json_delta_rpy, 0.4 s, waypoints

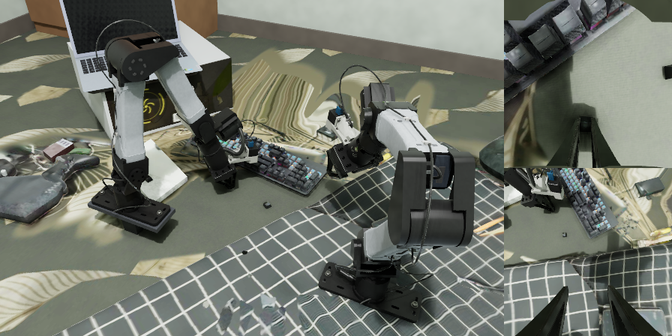R 203 -165 207, 33 42 -84, 79 -62 -1, 55. L 246 149 14, 24 -23 -94, -70 -71 0, 17. Camera -584 -310 822, 71 33 -62, 42 -91 0

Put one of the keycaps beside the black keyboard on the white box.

{"right": {"position": {"x": 0.0, "y": 0.0, "z": -0.2}, "grip": 0.61}, "left": {"position": {"x": -16.9, "y": 16.5, "z": 48.8}, "rotation": {"roll": 0.3, "pitch": 0.8, "yaw": 0.0}, "grip": 0.07}}
